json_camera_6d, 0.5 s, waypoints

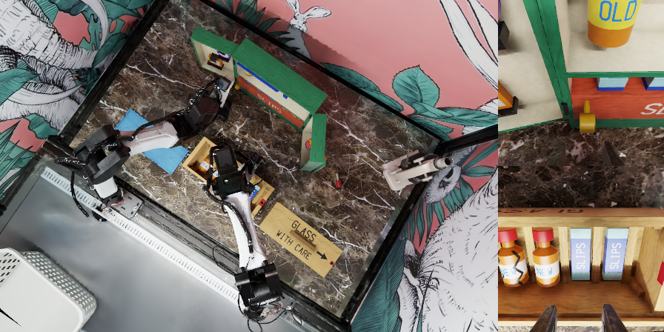R -37 63 1115, 4 7 100, 80 59 -7, 34. L -62 -239 1161, 52 -65 56, 81 59 -7, 30. Camera 1229, 0 -12 -99
{"right": {"position": [-0.037, 0.063, 1.115], "rotation": [0.596, -0.802, 0.032, 0.802, 0.594, -0.068], "gripper": 0.034}, "left": {"position": [-0.062, -0.239, 1.161], "rotation": [0.283, -0.486, -0.827, 0.807, 0.587, -0.069], "gripper": 0.030}}

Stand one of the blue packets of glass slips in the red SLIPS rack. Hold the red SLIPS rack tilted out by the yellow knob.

{"right": {"position": [-0.031, 0.066, 1.194], "rotation": [0.603, -0.797, 0.025, 0.796, 0.600, -0.074], "gripper": 0.035}, "left": {"position": [-0.040, -0.256, 1.178], "rotation": [0.279, -0.489, -0.827, 0.806, 0.587, -0.075], "gripper": 0.030}}
